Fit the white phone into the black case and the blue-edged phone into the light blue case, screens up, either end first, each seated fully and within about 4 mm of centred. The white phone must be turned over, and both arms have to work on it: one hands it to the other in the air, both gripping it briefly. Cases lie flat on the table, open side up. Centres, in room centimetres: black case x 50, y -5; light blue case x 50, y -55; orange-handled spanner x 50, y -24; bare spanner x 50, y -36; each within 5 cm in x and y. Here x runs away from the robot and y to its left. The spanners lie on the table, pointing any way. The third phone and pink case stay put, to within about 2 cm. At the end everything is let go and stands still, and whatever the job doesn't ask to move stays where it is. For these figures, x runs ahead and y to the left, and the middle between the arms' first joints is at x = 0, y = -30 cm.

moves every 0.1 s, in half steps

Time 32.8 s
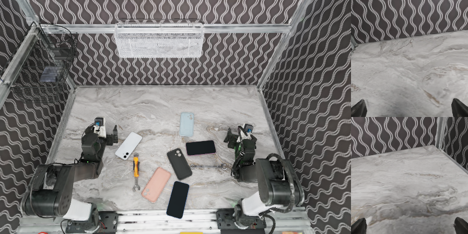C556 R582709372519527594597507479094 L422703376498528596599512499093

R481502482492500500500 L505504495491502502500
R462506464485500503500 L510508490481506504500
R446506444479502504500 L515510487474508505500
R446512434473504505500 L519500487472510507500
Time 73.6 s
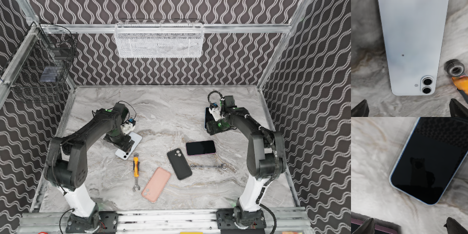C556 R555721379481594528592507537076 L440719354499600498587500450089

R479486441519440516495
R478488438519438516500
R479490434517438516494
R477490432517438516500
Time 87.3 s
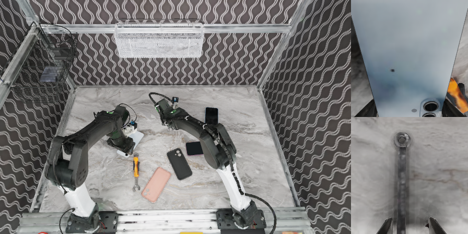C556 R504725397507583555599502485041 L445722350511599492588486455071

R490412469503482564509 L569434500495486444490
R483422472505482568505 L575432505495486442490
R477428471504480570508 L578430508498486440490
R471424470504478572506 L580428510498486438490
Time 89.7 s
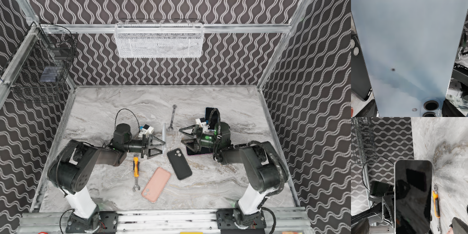C556 R510700360405516527514599491088 L492703346599516501516402511071

R482456476513484525500 L525430499527504469490
R480454476516486524500 L524430501527502469490
R484458476514486519500 L518436502528502475490
R489458482518488514500 L511440504529502479490
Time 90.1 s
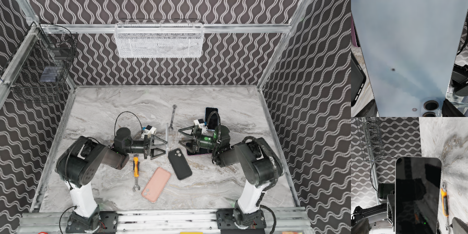C556 R508698358403507525505599490088 L495700345600506501506401513071

R495464487516490509500 L507444506530500484490
R495470487515490507500 L505450505529500488490
R495476487513490505500 L505458505527500489490
R495476487513490505500 L504462503526502491490
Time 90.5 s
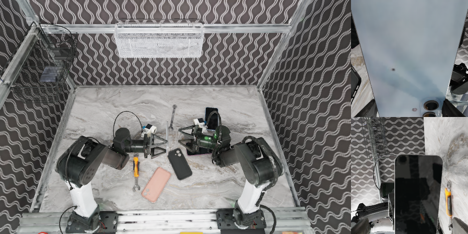C556 R507696358403504524503600492088 L496698345600504501504401511071

R496480489511492504500 L504464503526500491490
R497484493510496502500 L504468503522500492490
R499490496506498501500 L504472503520500494490
R498496498 L502478502515500495490
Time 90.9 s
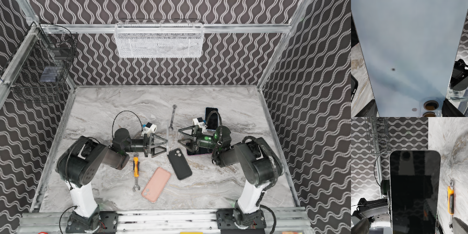C556 R507695356402502521501600496088 L496696345600501501501400504071

R500496500 L501482504511500496490
L502486502507500497490
L501490504
L502492502
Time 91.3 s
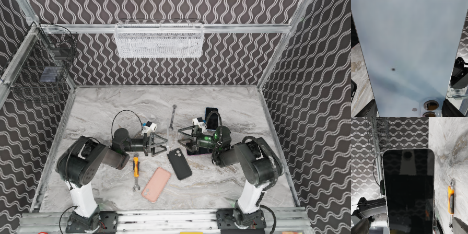C556 R507695356402502521501600496088 L496694345600500501500400501071

L500494502
hold
hold
hold
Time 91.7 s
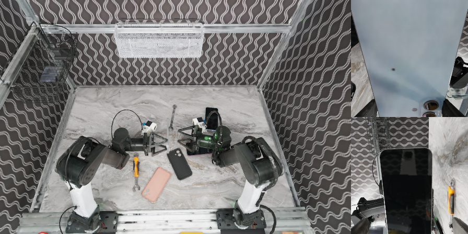C556 R507694356402502521501600496088 L496694346600500501500400500071

hold
hold
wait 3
R484500509502498500500
R471498514506496501500
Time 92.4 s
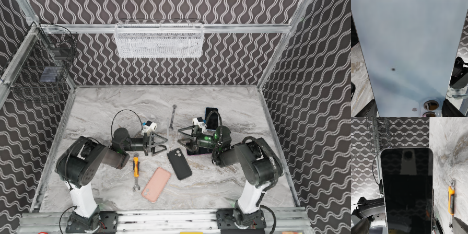C556 R506694356402502520501600498088 L496693346600500501500400500071

R463496519508494502500
R463500523
R469506520
R474508515
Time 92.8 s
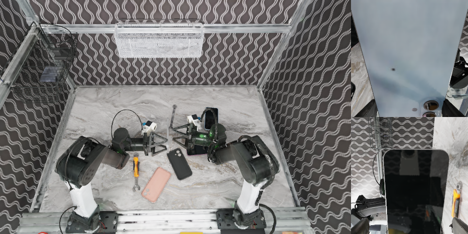C556 R501692357401500517500600501088 L496694346600500501500400500071

R478508516
R480510516
R478510516
R477512514
